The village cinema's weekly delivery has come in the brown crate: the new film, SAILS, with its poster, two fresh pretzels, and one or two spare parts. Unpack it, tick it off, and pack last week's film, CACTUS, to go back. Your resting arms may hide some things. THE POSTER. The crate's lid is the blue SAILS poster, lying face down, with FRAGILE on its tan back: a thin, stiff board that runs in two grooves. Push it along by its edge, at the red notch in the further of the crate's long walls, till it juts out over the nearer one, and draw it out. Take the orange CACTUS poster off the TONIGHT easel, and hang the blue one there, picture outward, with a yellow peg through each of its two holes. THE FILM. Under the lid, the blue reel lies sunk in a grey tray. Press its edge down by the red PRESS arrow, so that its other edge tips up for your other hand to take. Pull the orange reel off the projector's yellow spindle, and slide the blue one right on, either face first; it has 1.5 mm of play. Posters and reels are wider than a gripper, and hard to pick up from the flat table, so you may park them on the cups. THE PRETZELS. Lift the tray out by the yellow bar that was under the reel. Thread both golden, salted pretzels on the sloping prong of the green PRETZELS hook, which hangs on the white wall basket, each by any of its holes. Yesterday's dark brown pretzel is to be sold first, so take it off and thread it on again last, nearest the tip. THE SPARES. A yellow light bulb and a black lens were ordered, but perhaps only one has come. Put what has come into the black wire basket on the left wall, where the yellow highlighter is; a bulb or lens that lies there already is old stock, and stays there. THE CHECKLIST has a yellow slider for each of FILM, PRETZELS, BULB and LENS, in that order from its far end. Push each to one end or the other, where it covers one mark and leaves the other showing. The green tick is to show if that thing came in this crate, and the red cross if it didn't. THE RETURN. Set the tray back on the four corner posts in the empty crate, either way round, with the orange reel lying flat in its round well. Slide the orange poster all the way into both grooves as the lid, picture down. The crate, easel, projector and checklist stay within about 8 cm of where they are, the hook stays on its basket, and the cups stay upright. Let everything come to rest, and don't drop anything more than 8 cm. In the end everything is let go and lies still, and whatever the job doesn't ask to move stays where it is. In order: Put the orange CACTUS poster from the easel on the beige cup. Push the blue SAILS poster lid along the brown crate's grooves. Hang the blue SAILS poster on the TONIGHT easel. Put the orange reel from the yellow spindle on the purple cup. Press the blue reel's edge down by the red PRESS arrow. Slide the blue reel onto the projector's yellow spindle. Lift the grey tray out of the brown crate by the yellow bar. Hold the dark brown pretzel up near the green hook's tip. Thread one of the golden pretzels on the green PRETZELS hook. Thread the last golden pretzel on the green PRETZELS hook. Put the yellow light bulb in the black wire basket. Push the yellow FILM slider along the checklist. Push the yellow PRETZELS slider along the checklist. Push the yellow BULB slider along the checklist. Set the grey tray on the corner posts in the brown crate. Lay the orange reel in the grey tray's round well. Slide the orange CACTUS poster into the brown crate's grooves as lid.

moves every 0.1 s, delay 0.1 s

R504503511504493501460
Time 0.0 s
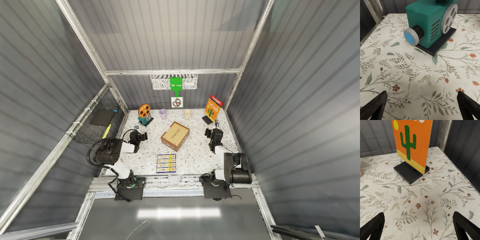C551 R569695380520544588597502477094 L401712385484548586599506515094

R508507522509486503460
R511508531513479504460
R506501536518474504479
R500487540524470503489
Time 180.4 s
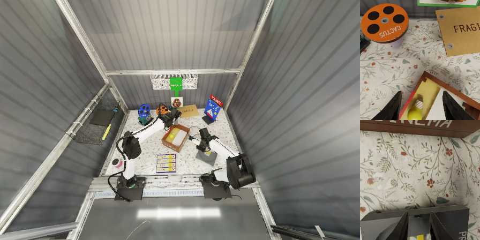C551 R535710348479594527547486587030 L478679395498574567600497507055

L496503465490489488500
L498504464490489488500
L497507461489489488500
L496513456487487488500
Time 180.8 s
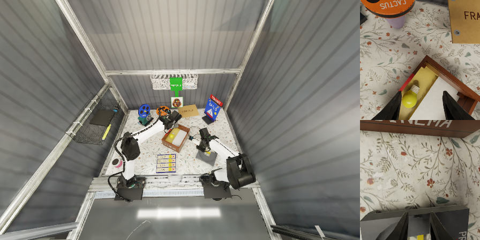C551 R535710348479594527547486587030 L478685386498581558598489519055

L496516455486487488500
L496509465489490490500
L495511474491491494500
L496511482492493496500
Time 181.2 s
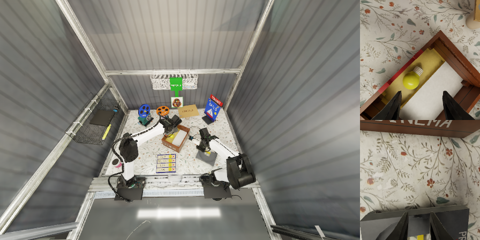C551 R535710348479594527547486587030 L478691377499587548594484530055

L495514484493494498500
L495513485493496500500
L495516488493497501500
L495516491494498502500
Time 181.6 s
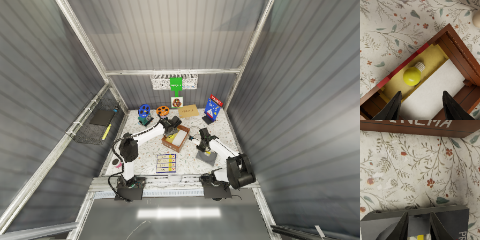C551 R535710348479594527547486587030 L478693376500589546592482535055

L495519492494498503500
L495519492494499504500
L495518492494499504500
L495516493494499504500
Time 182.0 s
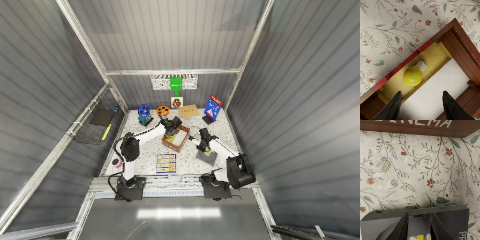C551 R535710348479594527547486587030 L478697375498590543592485536055

L495515493495499503500
L495512493495499503500
L495507493496499502500
L496506493496499502500
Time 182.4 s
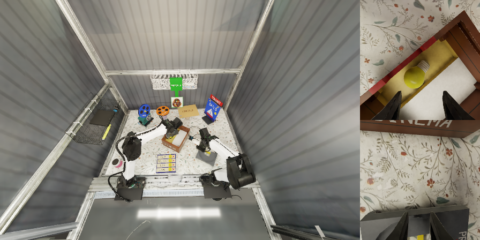C551 R535710348479594527547486587030 L478700375496591542592487536055

L496505494497499502500
L496505494497499502500
L495504494497499501500
L496503494497499501500
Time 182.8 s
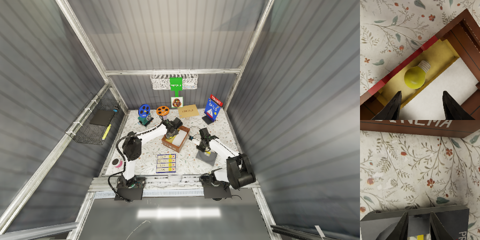C551 R535710348479594527547486587030 L477700375496591541592488536055

L497502495
L497502496
L498501498
hold
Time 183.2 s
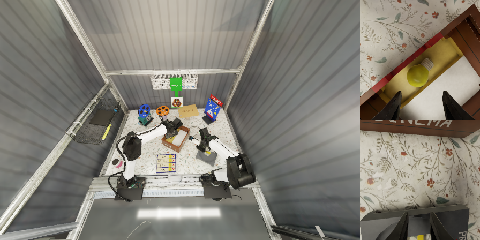C551 R535710348479594527547486587030 L477701374495592539592489537055

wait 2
L499507501499500501500
L498513503498500502500
L498519504497499503500
L498523505496499504500
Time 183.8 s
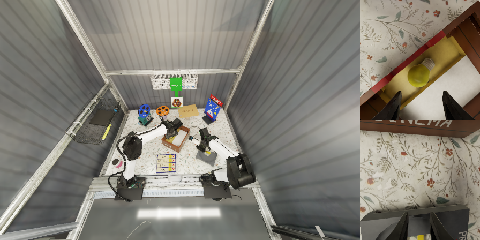C551 R535710348479594526547486587030 L476704374493593537592492538055

L499519506497499503500
L501512506
L502506507500500501500
L502505508
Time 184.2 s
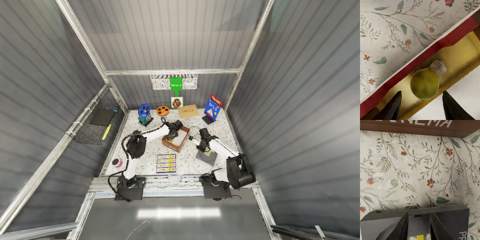C551 R535710348479594526547486587030 L475710374489594533592497539055

L502507508500500500500
L501508507500499501500
L502506507
L503505508501500500500
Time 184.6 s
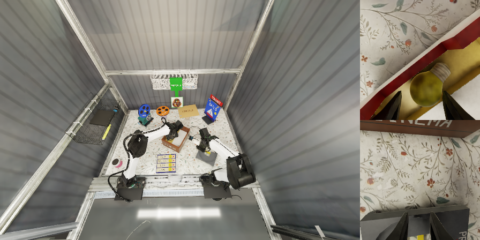C551 R535710348479594526547486587030 L475713374487594531592499539055

L502505508500500500500
L502506508
L501504507
L500502506
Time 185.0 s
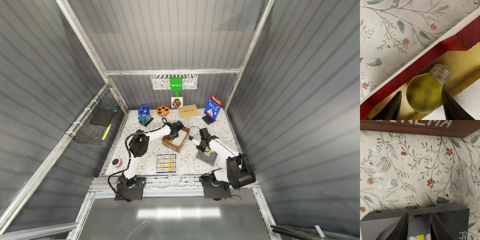C551 R535710348479594526547486587030 L476715375487594530592500539055

L500501507
L500501507
L500501507
L500501507
L499500506
L499499505
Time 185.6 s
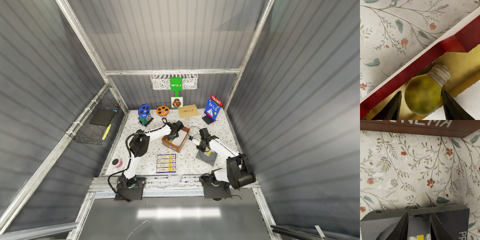C551 R535710348479594526547486587030 L476715375488595530592500539055

L498499505
L498499504
L498499504
L498499504
L498499504
L498499504
L498499503
L498499503
L498499503
L498499503
L498499502
L498500502
L498499502
L498500502
L498500502
L498499502
L498500502
L498500502
L498500502
L498500502501499501481
L498499502501499501481
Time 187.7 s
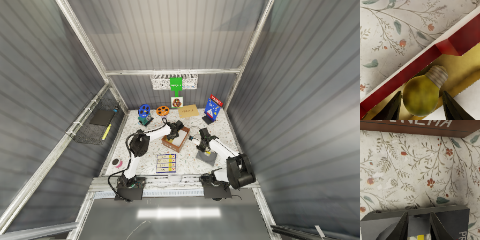C551 R535710348479594526547486587030 L476715376488594531592499539046

L500500499500499501490
L501500498500500501493
L501500497500500501493
L501500496500500501493
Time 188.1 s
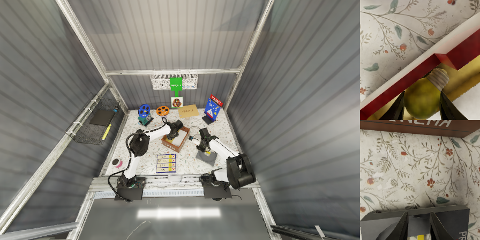C551 R535710348479594526547486587030 L476715377488594532592499539044

L501495495501500500490
L501489495
L502483494502500498490
L502478493503501498490
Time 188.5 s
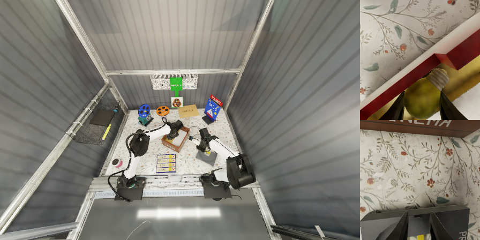C551 R535710348479594526547486587030 L476715377488594532592499539044

L503469491505501496504
L503459490506501495500
L504448487508502493490
L506443484508503491490
L502440477507504492490
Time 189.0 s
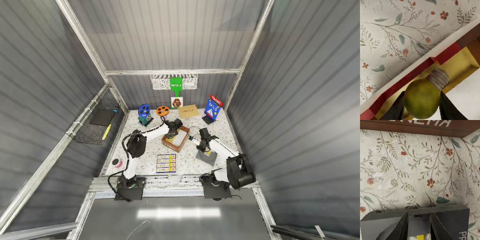C551 R535710348479594526547486587030 L474705378491591540592492540044

L500439474506506494504
L481442474505505500500
L463447474503503505490
L451452475501501507490
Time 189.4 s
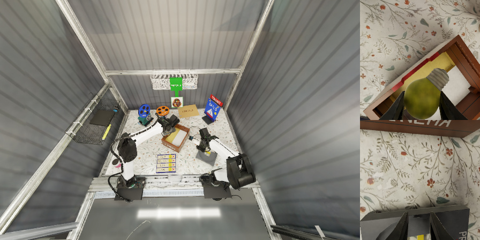C551 R535710348479594526547486587030 L469687376493587548592487537044

L445455477501500508490
L444457479501499508504
L446458478500500508500
L450458480500501507490
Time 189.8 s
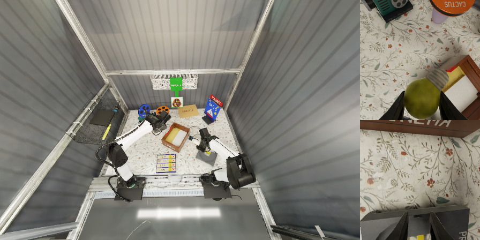C551 R535710348479594526547486587030 L450673375483584551590493542044

L451458481501502506490
L454456484502503504490
L456454486503504503504
L461457489504504501500
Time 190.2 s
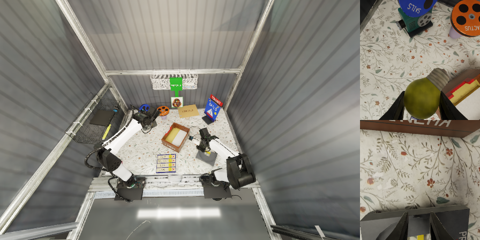C551 R535710348479594526547486587030 L431662374474581552589499546044

L467463491503505500490
L475470492503506499490
L478473493503507498504
L478474493503508498500
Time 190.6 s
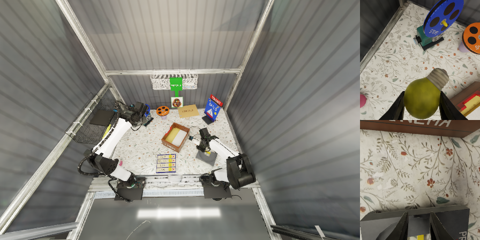C551 R535710348479594526547486587030 L416654375469578554587502548044

L479472494504508497490
L480470495505507496490
L481470495506506495490
L481471496506505495504
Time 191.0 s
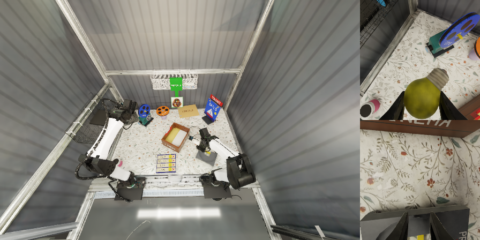C551 R535710348479594526547486587030 L402648375465577554586504551044

L493477495506506495500
L493476496506506496490
L490475496507505496490
L483471498508504496504
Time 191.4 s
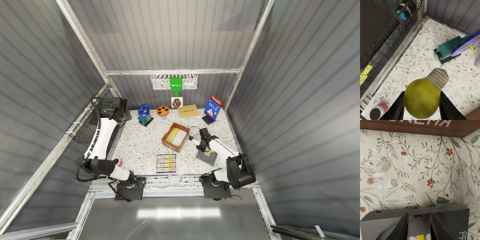C551 R535710348479594526547486587030 L392644375462575554584504554044

L490476498507504496500
L493476500507505496490
L491477502507505497490
L483476503507504497504
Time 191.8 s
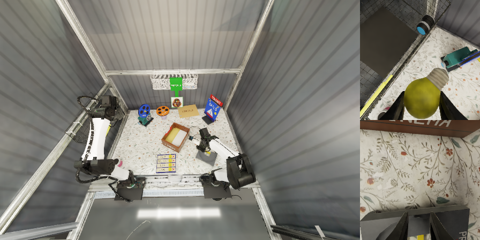C551 R535710348479594526547486587030 L380637374458572555581503559044

L490482504505505497500
L492484506505507497490
L491483507504508498490
L487480507505508498504
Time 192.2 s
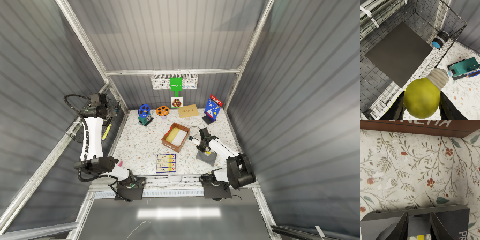C551 R535710348479594526547486587030 L369633373454570554578503562044

L494482508505508498500
L500485508505509497490
L504487509505510497490
L503486509505509497504
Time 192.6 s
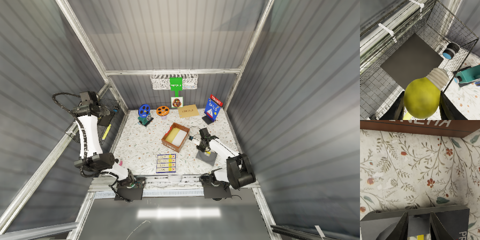C551 R535710348479594526547486587030 L360629373452569554577504564043

L505487508505508497500
L509488509505509497490
L511489509505509497490
L512489509505509497504
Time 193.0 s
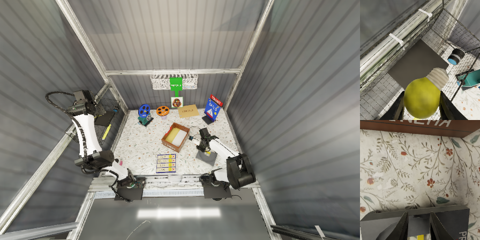C551 R535710348479594526547486587030 L355627373451568554577505564043

L512489509505508497500
L512490509505508497490
L512490509506508497490
L514491509506508497504
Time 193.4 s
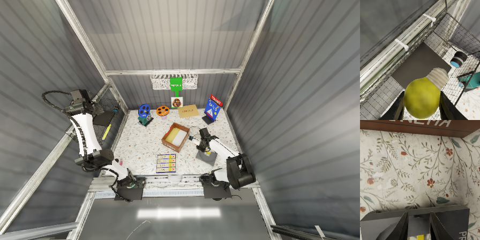C551 R535710348479594526547486587030 L353626373450568554576505564043

L517491510506509497500
L519491511506509497490
L519491511506508497490
L519491511506508496504
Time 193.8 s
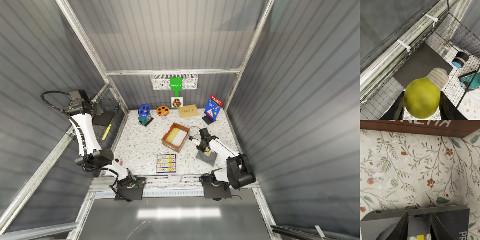C551 R535710348479594526547486587030 L352626373450568554577506564043

L519491511506508496500
L516492509505507497490
L513495507504505497490
L510497505503504498504
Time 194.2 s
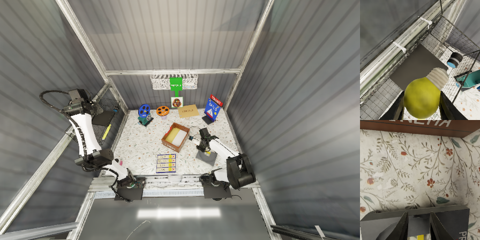C551 R535710348479594526547486587030 L355625375454567558580502561043

L505496502502502499500
L502496500502500500490
L500496499
L500497499501499501504
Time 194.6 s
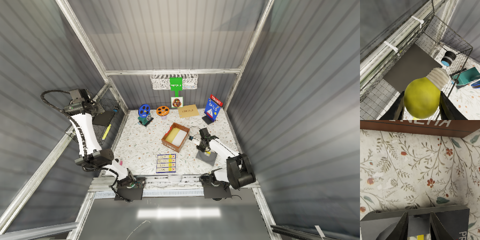C551 R535710348479594526547486587030 L356625375457567560581500559043

L500497499
L500497499501499501490
L499497499
L498497498501499501504
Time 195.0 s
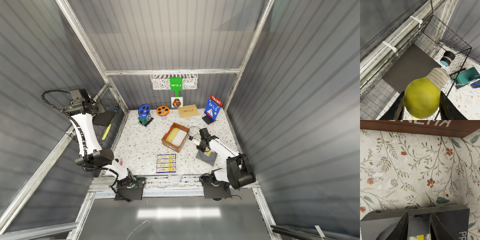C551 R535710348479594526547486587030 L357625376457567560581500559043

L498497498
L499498498500499501490
L498499498
L498500499500500500504
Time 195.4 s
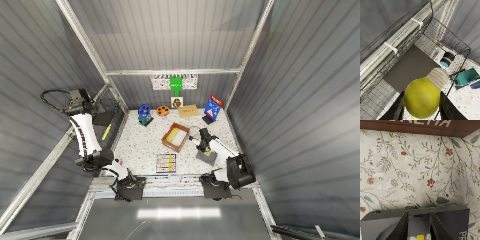C551 R535710348479594526547486587030 L357624375456566560581500559043

hold
L499500500500500500490
L496508507498500499490
L490516513497500498504
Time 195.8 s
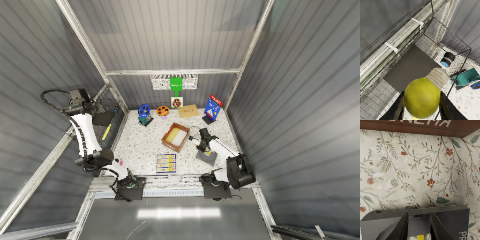C551 R535710348479594526547486587030 L357624375456566560581500559043

L486524518495500497500
L483532523494501495490
L485536521493501495490
L489535516493501495504
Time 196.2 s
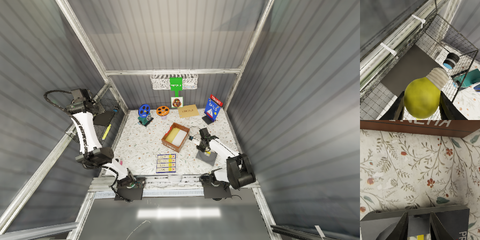C551 R535710348479594526547486587030 L353630379457570557580501560043

L494533512494502495500
L495537510493502494490
L495540509492502494490
L496538509492502494504
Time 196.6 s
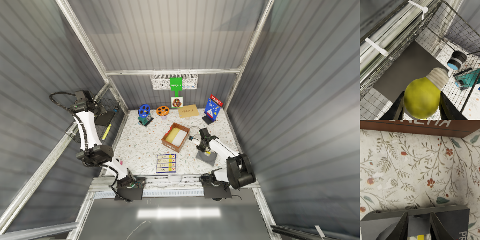C551 R535710348479594526547486587030 L352636381459573554580501560043

L496534509493501494500
L496531508494501495490
L496529507494501495490
L496528506494501495504
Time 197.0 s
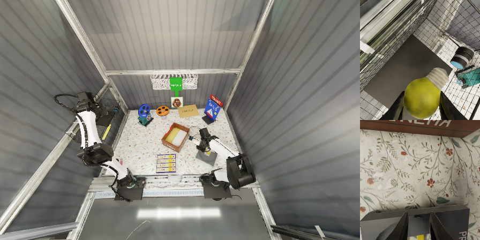C551 R535710348479594526547486587030 L352641382461576552580501560043

L497524505495501496500
L497525505495501496490
L497527504494501495490
L497526504494501495504
